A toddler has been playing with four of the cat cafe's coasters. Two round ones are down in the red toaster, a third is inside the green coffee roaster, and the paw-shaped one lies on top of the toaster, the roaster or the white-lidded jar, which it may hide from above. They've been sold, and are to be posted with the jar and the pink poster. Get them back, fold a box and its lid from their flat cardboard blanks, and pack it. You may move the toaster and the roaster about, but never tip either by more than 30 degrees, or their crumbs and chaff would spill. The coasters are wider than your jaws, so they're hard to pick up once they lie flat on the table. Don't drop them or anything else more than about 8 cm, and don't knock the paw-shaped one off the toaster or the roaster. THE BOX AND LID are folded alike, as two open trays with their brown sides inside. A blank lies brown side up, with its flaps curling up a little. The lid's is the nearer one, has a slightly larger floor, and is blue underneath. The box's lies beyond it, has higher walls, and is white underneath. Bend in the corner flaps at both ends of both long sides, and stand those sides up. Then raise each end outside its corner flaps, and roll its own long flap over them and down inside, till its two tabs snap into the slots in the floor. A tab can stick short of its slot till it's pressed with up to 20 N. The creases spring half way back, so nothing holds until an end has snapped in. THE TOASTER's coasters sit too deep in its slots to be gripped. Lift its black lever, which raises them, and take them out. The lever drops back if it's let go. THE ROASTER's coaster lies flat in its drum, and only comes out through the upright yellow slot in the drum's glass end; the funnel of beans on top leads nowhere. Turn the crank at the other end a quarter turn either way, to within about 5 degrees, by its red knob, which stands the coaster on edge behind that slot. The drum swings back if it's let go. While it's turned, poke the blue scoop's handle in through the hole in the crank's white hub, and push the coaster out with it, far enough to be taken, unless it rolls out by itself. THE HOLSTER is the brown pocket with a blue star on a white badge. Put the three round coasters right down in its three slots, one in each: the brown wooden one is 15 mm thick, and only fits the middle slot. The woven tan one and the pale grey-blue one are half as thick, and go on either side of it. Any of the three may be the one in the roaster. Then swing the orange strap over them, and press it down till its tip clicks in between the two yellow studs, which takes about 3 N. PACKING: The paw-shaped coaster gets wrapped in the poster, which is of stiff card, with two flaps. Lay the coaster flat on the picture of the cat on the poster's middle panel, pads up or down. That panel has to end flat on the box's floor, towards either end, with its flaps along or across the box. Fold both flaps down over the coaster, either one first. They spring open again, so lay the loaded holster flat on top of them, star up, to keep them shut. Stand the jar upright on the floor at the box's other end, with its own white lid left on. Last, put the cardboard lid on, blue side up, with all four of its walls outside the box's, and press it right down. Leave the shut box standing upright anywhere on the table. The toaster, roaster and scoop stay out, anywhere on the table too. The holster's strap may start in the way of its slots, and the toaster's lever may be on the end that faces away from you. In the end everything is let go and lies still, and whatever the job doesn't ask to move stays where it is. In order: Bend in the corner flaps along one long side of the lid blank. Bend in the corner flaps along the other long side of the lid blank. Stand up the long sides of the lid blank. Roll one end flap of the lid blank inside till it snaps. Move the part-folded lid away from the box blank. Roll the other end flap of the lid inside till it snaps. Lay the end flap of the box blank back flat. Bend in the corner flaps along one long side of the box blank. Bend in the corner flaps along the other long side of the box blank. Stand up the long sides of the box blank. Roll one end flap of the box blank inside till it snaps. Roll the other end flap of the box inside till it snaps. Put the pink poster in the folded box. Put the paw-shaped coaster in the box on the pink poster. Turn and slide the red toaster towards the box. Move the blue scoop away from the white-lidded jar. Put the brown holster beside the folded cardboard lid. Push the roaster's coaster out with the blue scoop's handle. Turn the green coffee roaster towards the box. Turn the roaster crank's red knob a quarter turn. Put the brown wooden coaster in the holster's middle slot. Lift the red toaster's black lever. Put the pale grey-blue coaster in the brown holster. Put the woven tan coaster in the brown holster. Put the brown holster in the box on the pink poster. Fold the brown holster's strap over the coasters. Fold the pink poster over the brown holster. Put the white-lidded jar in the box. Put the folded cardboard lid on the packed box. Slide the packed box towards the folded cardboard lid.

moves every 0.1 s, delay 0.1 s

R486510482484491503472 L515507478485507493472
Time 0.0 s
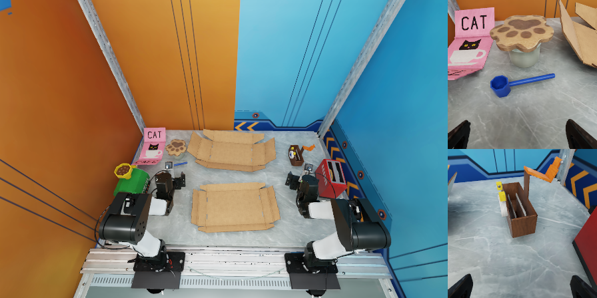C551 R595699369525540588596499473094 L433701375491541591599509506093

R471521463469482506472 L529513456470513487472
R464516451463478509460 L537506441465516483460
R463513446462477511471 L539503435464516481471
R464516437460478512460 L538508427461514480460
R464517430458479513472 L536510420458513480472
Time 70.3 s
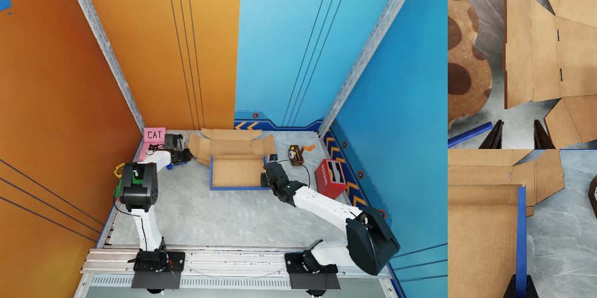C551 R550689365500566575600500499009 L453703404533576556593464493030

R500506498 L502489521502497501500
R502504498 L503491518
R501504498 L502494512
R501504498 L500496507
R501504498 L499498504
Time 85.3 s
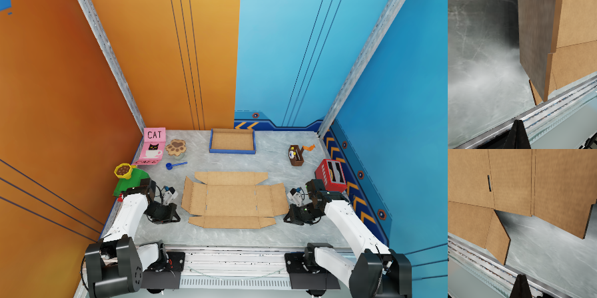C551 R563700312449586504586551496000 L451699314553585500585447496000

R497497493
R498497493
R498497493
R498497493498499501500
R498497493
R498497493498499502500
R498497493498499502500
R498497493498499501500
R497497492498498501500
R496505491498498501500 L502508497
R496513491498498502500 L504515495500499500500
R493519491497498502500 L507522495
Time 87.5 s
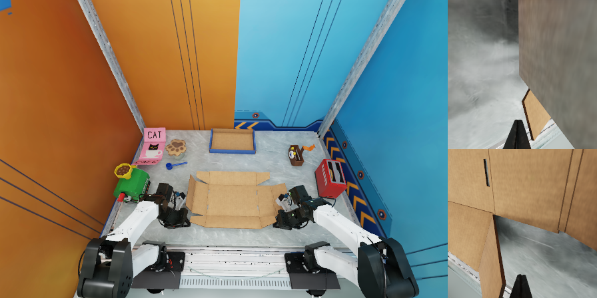C551 R552711310448585500585552498000 L461707312553585497585447498000

R485475509 L514483512503498500500
R484479506 L516486510
R483482504497502499500 L516488509
R482485503497502499500 L517490510
R481486503497502499500 L518491512503498500500
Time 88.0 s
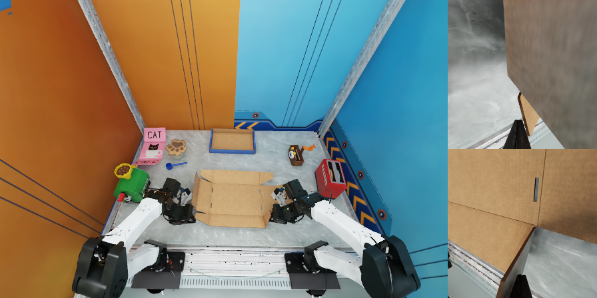C551 R546704314448585502585552499000 L468702314554584496584446498000

R488484503 L509492511503498501500
R495482504 L501491511503497501500
R502477503 L494486509504498501500
R507473499 L490482506503499502500
R510466497 L487475504503499502500
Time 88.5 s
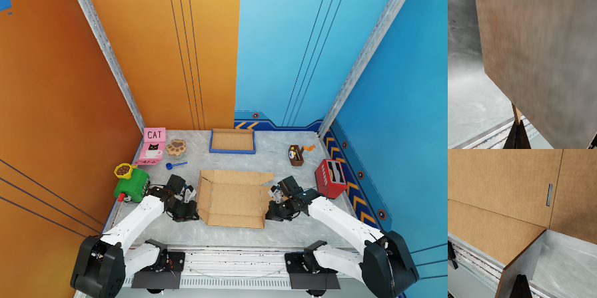C551 R543701316448586501585552497000 L471697316554584497584446499000

R512460495 L485470501503501502500
R512467506 L485477513503502502500
R512477517498497500500 L486486525502502502500
R511486526497497500500 L487494536500503502500
R506491516497496501500 L491499526501503501500
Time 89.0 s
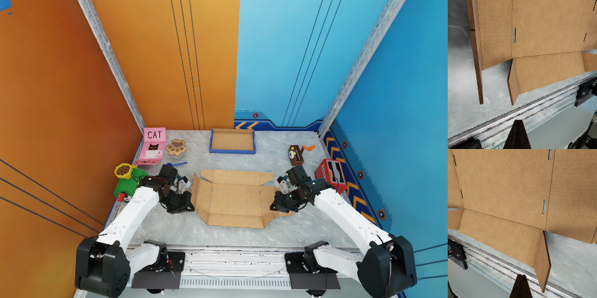C551 R548691323449586505586551495000 L466688323554584500584446501000

R504489519499495502500 L492497528503503500500
R504487523500495502500 L491496531504503500500
R506486533500496502500 L490495542503503500500
R504488522500496502500 L492498532503503500500
R504489520499496502500 L492499530503503500500
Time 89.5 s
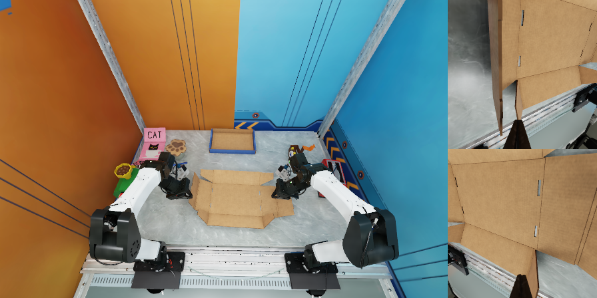C551 R552690336449586504586551495000 L464686337553585499585447501000

R505490522498496502500 L491499531503503500500
R506490533498497502500 L488499541503502500500
R504492522499497502500 L491501530502502501500
R504491520499497502500 L491502528
R504491521498497502500 L490501531
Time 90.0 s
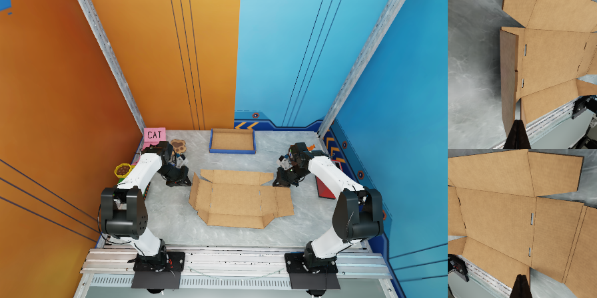C551 R556689349449586504586551496000 L461686350554584499584446500000

R506490533498498502500 L487501541
R504492522498498502500 L489503529
R505496519497497502500 L489508526503500501500
R506499520497497502500 L488510528505499501500
R505499522497497502500 L488511531506499501500
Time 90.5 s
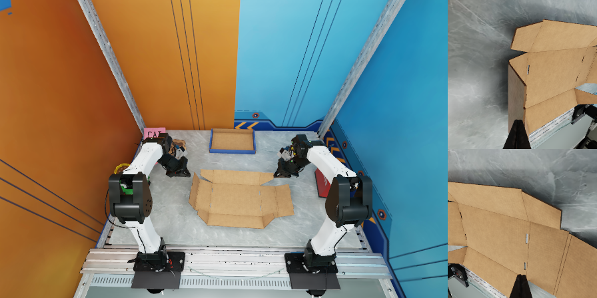C551 R559689361449586504586551497000 L459686362554584500584446500000

R505507518497498502500 L487517533510497501500
R504510511497498502500 L489520529513496501500
R504511509497498502500 L490521527514495501500
R502506507498498502500 L492518520510495501500
R501503508499498502500 L492514520510495500500
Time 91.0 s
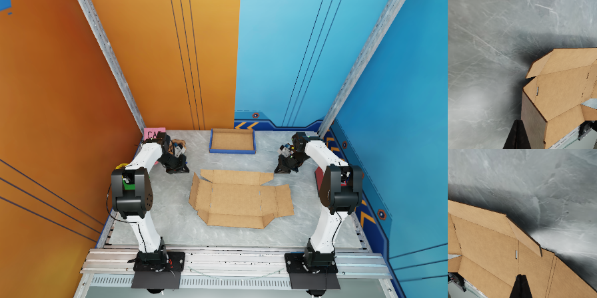C551 R563696369450586502586551496000 L456692372554584510584446498000

R500501507500498502500 L492512519510495501500
R500502508500498502500 L492513516509495501500
R500503506 L493511514508496501500
R500502505 L493509514508496501500
R500500505 L493508513507496501500
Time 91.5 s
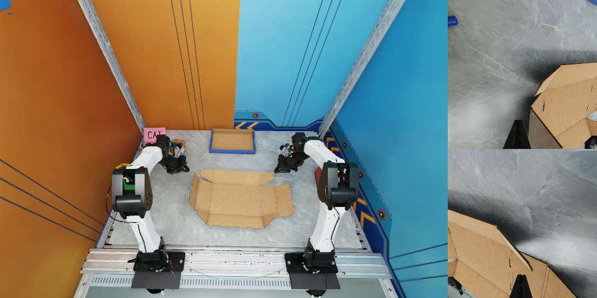C551 R564699373450586502586550496000 L455696376553583518584446498000

R499497503 L493507510506497501500
R499498503 L493507509506497501500
R499499503 L493508509506497501500
R499499502 L494508507505497501500
R498497501 L494505506504498501500
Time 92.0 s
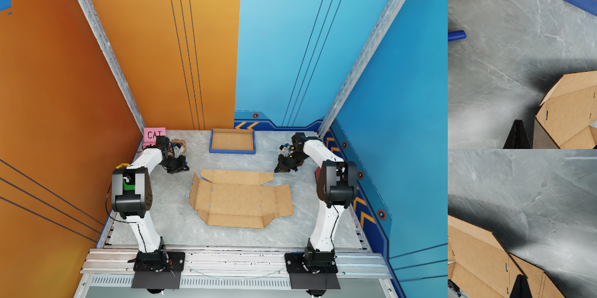C551 R565701374450586502586551497000 L454698379553581524584446498000

R498495499 L495504505504498501500
R497494499 L495503504503499501500
R497494499 L495504503
R497494499 L495503503
R497494499 L495503502
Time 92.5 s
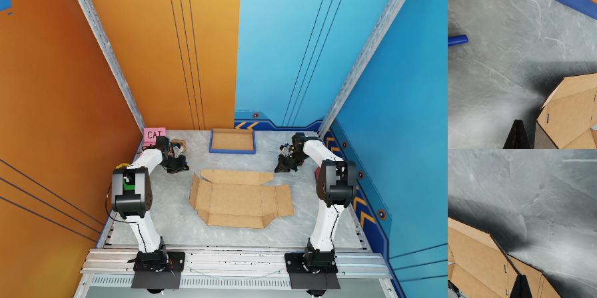C551 R565702375450586502586551497000 L454698380553581525584446498000

R497494499 L496503502
R497495497 L496503502
R498498495 L496503502
R498500495 L496503502
R499500496 L496503502
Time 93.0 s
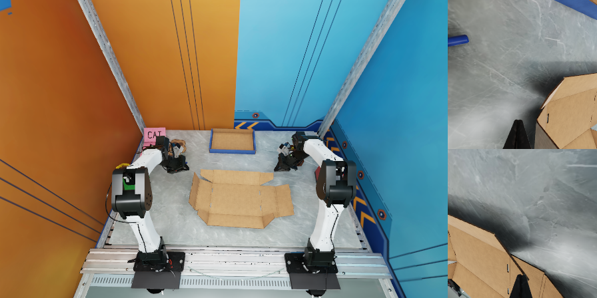C551 R564700375449586502586552498000 L454698380553581525584446498000

R499500497 L496503502
R499500497 L497502501
R499500497 L498501502
R499500498
R499500498
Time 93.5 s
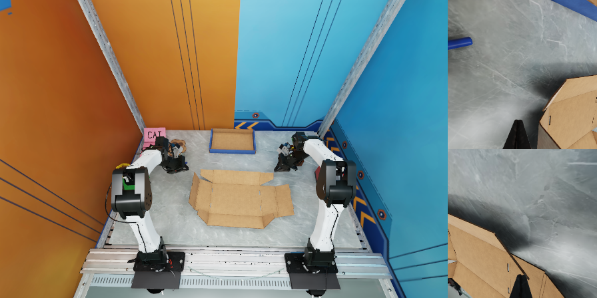C551 R564700375448586502586552498000 L453699380553581526584446498000

R499500498
R499500497
R499499497
R499499498
R499500498
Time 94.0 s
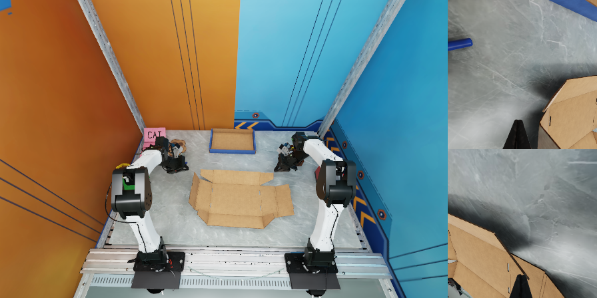C551 R564700375448585501585552498000 L453699380553581527584446497000

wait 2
R505500498499501501500 L505500503
R510500497499502501500 L510500506500502501500
R514500497499503500500 L514500508
R513501496 L515499510500503500500
R510501495 L515499511
R508501494499501500500 L513500511
R506501494 L511500509
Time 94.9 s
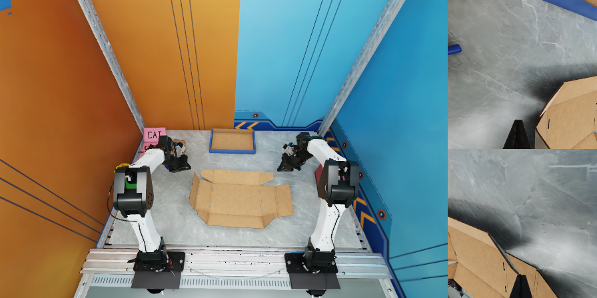C551 R569700375448585503585552495000 L456699382553581526584447495000

R507501493 L511500509499501500500
R506501493499501500500 L511499511
R506502492 L510499510
R503501492 L508500506
R502500494 L506501504
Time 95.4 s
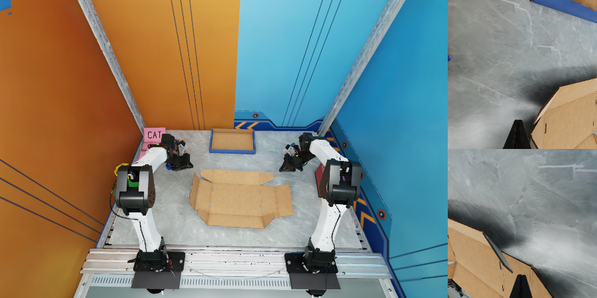C551 R571701375448585504585552494000 L459699384553581526584447493000

R500499495 L505501504
R500499495 L505501504
R500499495 L505501504
R500499495 L505501504
R500499495 L504501503
R500498495 L502500501
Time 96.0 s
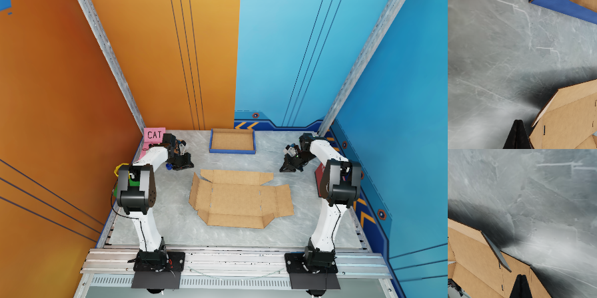C551 R572701375448585503585552493000 L460699384553581526584447494000

R500497497
R500495499
R500494500
R500494500
R500494500
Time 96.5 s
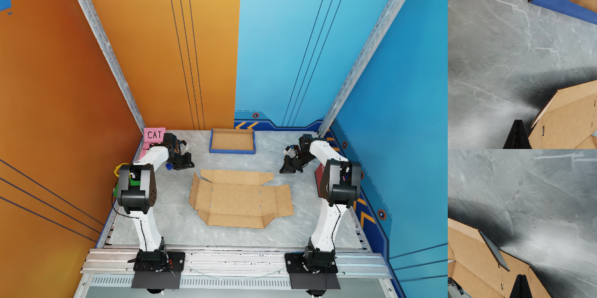C551 R571702374448585502585552493000 L460699385553581525584447494000

R500494500
R500494500
R500494500
R500495500
R500496500
R496508500 L505510500
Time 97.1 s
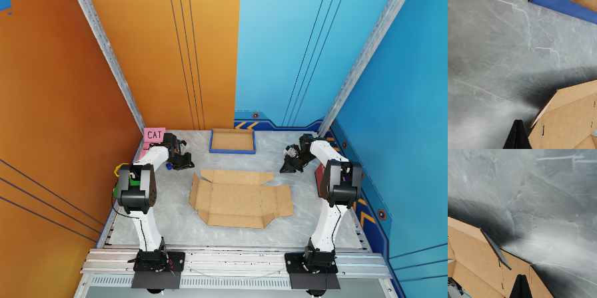C551 R571701374448585503585552493000 L460699384553581525584447494000

R492520500 L509520500
R488529501 L513530500
R485532504 L515538498
R480523507 L517528498500500500500
R478516508 L518515501
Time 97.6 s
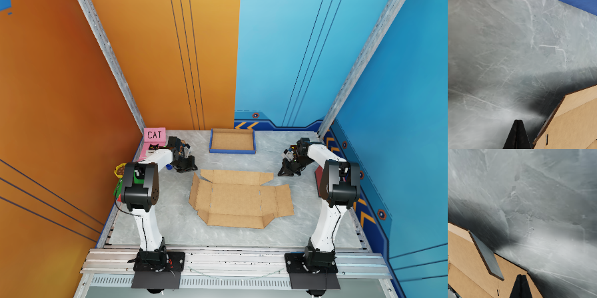C551 R569707372448585503585552494000 L464707384553582523584447494000

R479507507 L518500501
R481503503 L517494499
R484498498498503500500 L513490495
R486493496498503500500 L511485493
R484488495 L512480491
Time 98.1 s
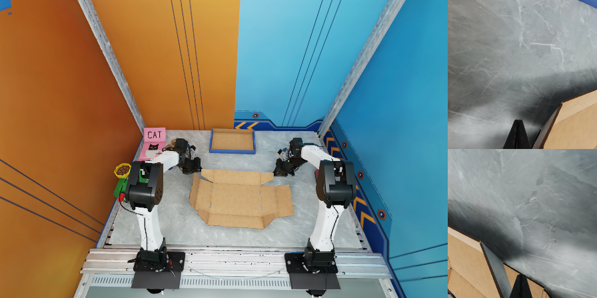C551 R562708373448585503585552494000 L470709384552582523585447494000

R482484496 L514476489
R480485494 L516476487
R480488493 L517480486
R480492493 L518485486
R479494494498502500500 L518487486
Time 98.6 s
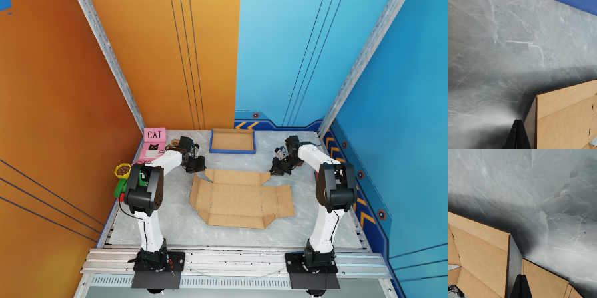C551 R556702371447585505585553495000 L476703382553581524585447493000

R487494496498502499500 L510486487
R495492498 L501483488
R504486500 L493478489
R507480500 L490474489
R510470502 L488468489
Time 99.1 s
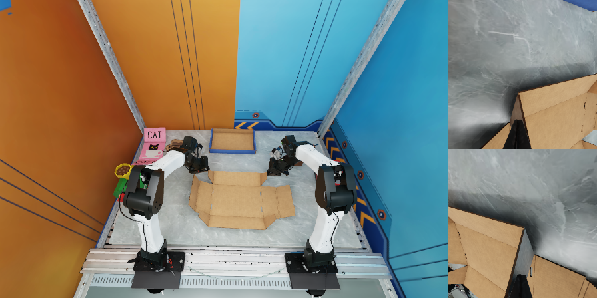C551 R552700369447585503585553494000 L480699378553582523585447494000

R512463503 L485462491
R500471494509505497500 L497469496506513499514
R485483483516508495500 L510478500511526499507
R475494475521512493500 L522490500513536499506
R468496483525515493500 L526504498512541500500
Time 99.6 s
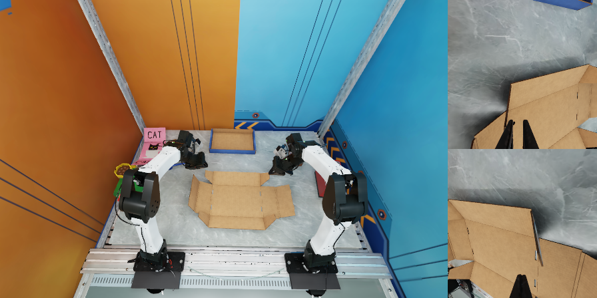C551 R552691362450586510586551494000 L478690379554581522584449482008

R470497497528518493500 L528511496511544501507
R473497504529521494500 L530509494511546501505
R475497508528521495500 L530504495512546500507
R476497510527521496500 L528502494513546499505
R480500517522519498500 L527504492512546499508
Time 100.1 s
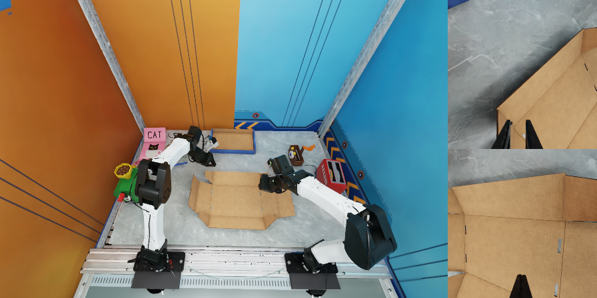C551 R538693349461584537590543498000 L488693381558581505565457437016

R483504521517516500500 L526506490511546499505
R486507524513514502500 L526507489510546499507
R485512522510511502500 L525507488509546500505
R483517518507508501500 L522508487507543500506
R481518516506506501500 L519510485506540501500
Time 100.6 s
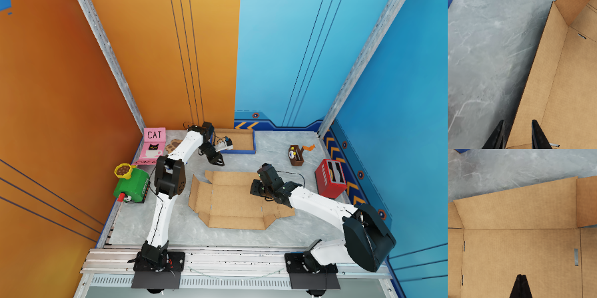C551 R532698350467580551591541495000 L499696384556582488522472407027

R481518515506506502500 L509518482502529501500
R481519514506506502500 L501524481498519502500
R487513513505506502500 L495520482496511502500
R492505513505505502500 L496513488497507501500
R496499513505505502500 L497510491497504501500
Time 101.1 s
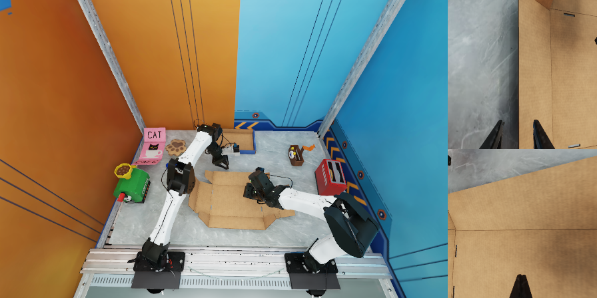C551 R526706351468579552591541494000 L504700382550584478494478403029

R497498512505505501500 L498506493497503500500
R498500510504505501500 L498506493497502500500
R498500510504505501500 L498506494497502500500
R498500510504504500500 L498506494497501500500
R498501509504504500500 L498506494497501500500
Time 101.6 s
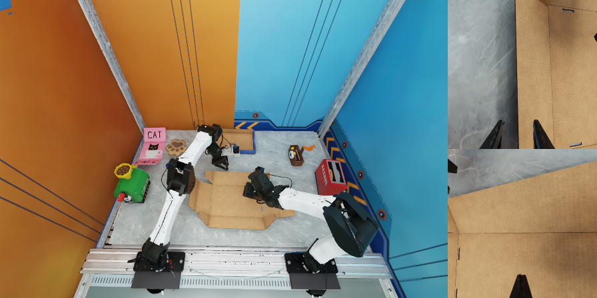C551 R526705352467578553591542494000 L503701382550584478492479403029

R498501509504504500500 L498506494497501500500
R498501509504504500500 L499504494497501500500
R498501509503504500500 L499503494497501500500
R498501508503504500500 L498503494497501500500
R498501508503504500500 L498503495
R498501508503504500500 L499503495
R498501508503504500500 L499503495
R498501508503504500500 L499503496
R498501508503503500500 L499503496
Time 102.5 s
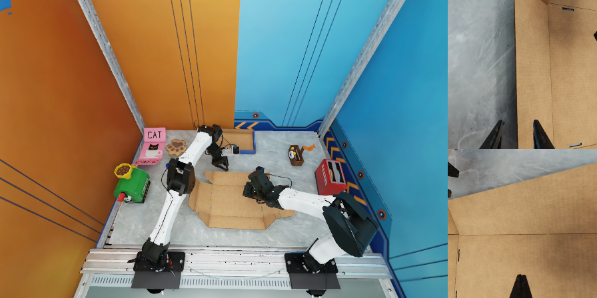C551 R526705353468578554591542493000 L503702381549584477492478403029

R498499506503502501500 L499503496
R498497505 L499504495
R498497504 L499504495
R499499502 L499504495
L499504495
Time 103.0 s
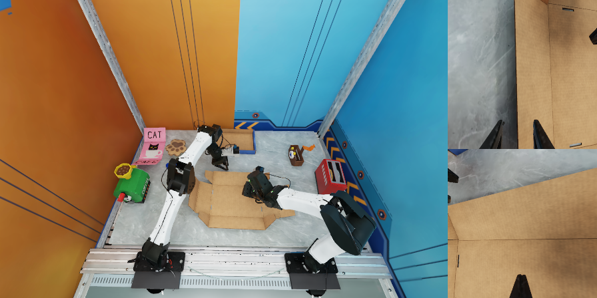C551 R525705354469577556590542492000 L503702381550584477492478403029

L499504495
L499504495
L499504495
L499504495
L499504495
L499504495
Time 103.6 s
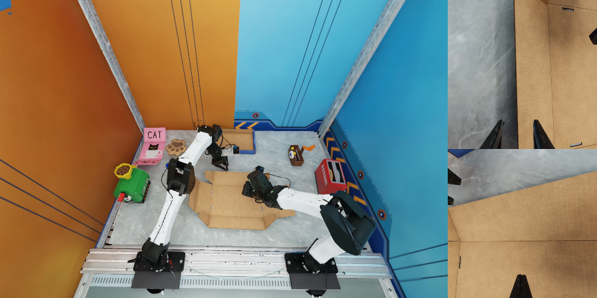C551 R525705354469576557590543493000 L503702381550584477492478403029

L499504495
L499503496
R501512497 L499507493495499501500
R501521496499499499500 L499511490493498503500
R501527495499498500500 L500516491493498503500
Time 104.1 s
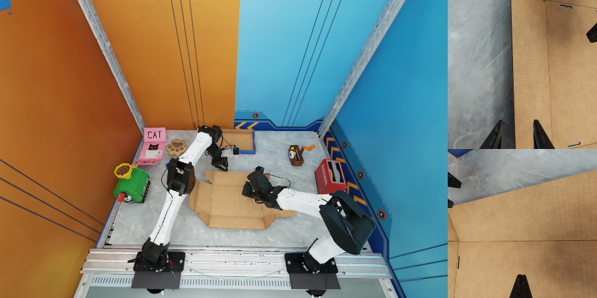C551 R525707354469576557590542492000 L503703380549584475491476403029

R499525497 L500518494495498502500
R496517501502498502500 L500519497497498502500
R494511504503498503500 L501519500498498501500
R493509504503498503500 L502516503
R496514501 L503516504
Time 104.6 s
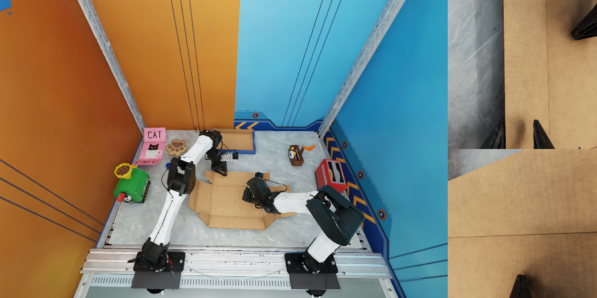C551 R526716353469576557590542492000 L501710377546583470493469405029

R499514498 L502513502
R502514494497498498500 L503505504
R504515491496498496500 L503499505
R505515490495498496500 L503497504
R505515490495498496500 L503494501
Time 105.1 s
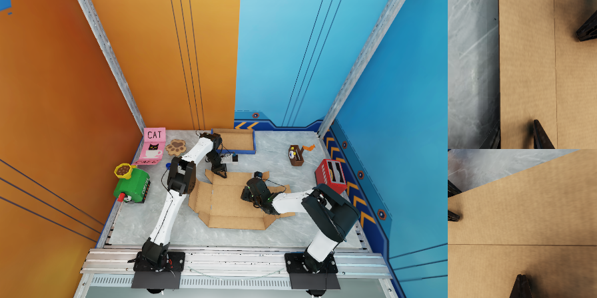C551 R524716355466572560589546495000 L501714377546583469493468405030

R506515490495498496500 L503491497
R506515490494498496500 L502488493
R506515490494498496500 L502484490
R506515490494498495500 L503481488
R506515490494498495500 L503477487
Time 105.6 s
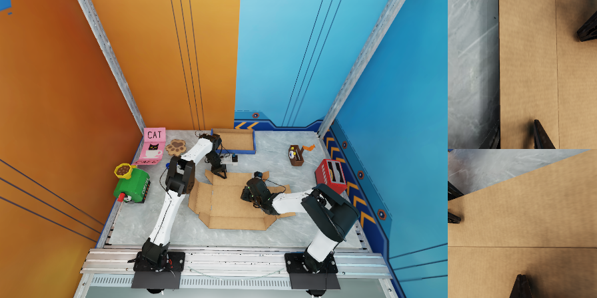C551 R524716356466572561589546495000 L501715376547583471494470405030

R506515490494498495500 L504474486
R506515490494498495500 L504472484
R506515490494498495500 L505473487
R506515490494498495500 L505473487
R506515490494498495500 L506475487
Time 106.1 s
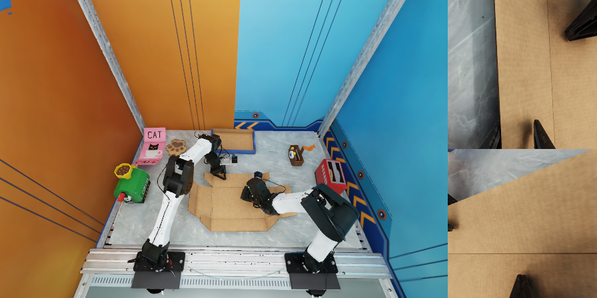C551 R524716356466572561589546495000 L500712374546584471495470405030

R506515490494498495500 L505476485
R506514490494498495500 L505477483
R506514490494498495500 L505478482
R506514490494498495500 L505480482
R506514490494498496500 L505483482497500501500
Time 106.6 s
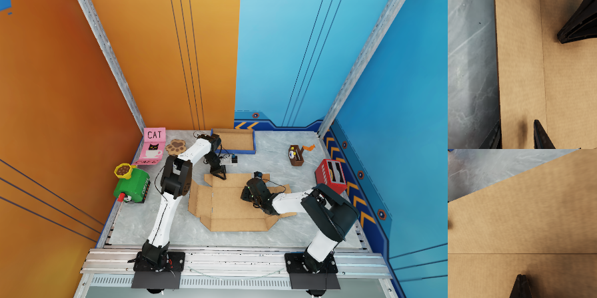C551 R524716356466572561589546495000 L500710372547584473495472404030

R506514490494498496500 L505484483497500501500
R506514490494499496500 L505485484497500501470
R506514490494499495500 L504485486497500500470
R507514490494499495500 L503485489498501500486
R507514490494499495500 L501500503505502502500
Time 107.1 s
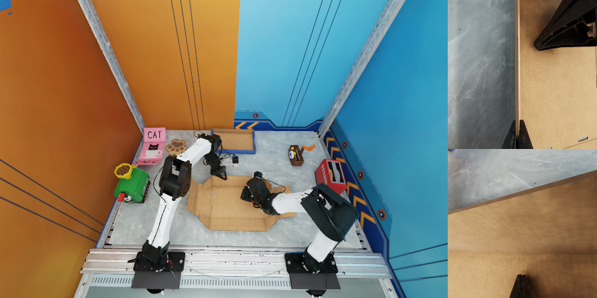C551 R524716356466572561589546495000 L501705367548582468496465406003

R506514490494499496500 L501500503504502501500
R506514490494499496500 L501500503504502501500
R506514490494499496500 L501500503504502501499
R506514490494499496500 L501500503504502501499
R506514490494499496500 L501500504504502501499
R506514490494499496500 L501500503504502501499
R507514490494499496500 L501500503504502501499
R506514490494499496500 L501500503504502501499
R506514490494498496500 L501500503504502501499
R507514490494498496500 L501500503504502501499
R506514490494499496500 L501500503504502501499
R507514490494499495500 L501500503504501501499
R507514490494499495500 L501499503504501501499
R507514490494499496500 L501499503503501501499
R506514490494499496500 L501499502
R506514489494498496500 L501499502
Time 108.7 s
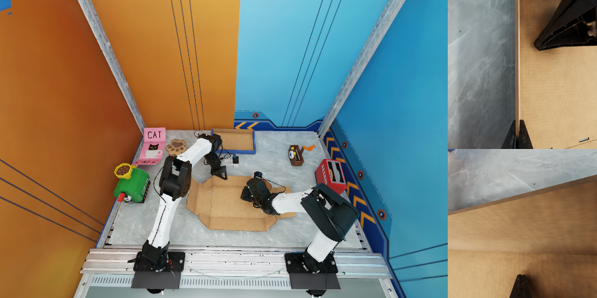C551 R524716356466572561589546495000 L501705367547582468495467406003

R506514489494498496500 L501499502
R506514489494499496500 L501499502
R507514490494499496500 L501499502
R507514490494499496500 L501499502
R506514489494498496500 L501499502
R514491489494499496500 L501499502
R521467489494499496500 L500499502
R526445489494499496500
R524423497 L498500502
R528420503502499502500 L497500502
R536430501503498501500 L497500502
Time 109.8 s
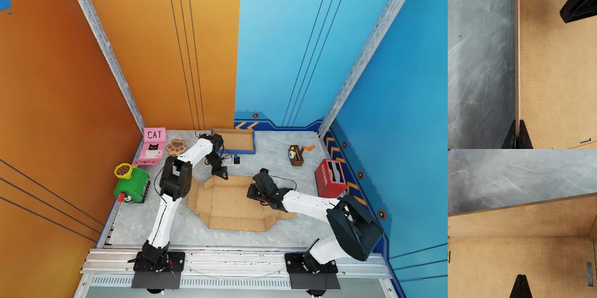C551 R531703352469578555591541492000 L502705367547583470493469405003

R557454497 L497500501
R568467495501497499500 L496500501
R574472496502496500500 L496500501
R573476493503494501500 L496500501
R563483492503491501500 L489486494506497500499
